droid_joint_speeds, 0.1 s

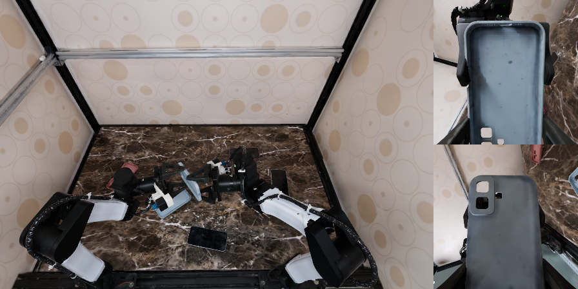R joints 32 82 45 20 -55 90, 246 12 240, 2 99 -17, -26 -16 -95, 74. L joints -19 93 30 71 59 68, 287 49 225, 19 -98 7, -24 -12 -96, 74. Camera -130 -54 900, 64 -2 -77, -1 -100 1

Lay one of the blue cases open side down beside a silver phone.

[0.00, 0.01, 0.00, 0.00, -0.03, 0.01, 0.41, 0.00, 0.00, 0.00, 0.00, 0.00, 0.00, 0.37]
